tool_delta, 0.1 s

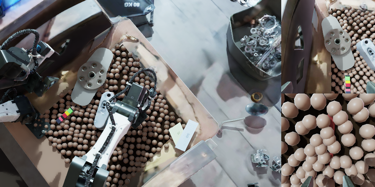R -25 1072 157, 13 98 14, 69 2 -72, 38. L -302 845 260, 40 83 39, 69 0 -72, 93. Camera 1123, 0 98 21, 100 0 0

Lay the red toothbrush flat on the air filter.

R496505541494502499499 L500500500500500500501
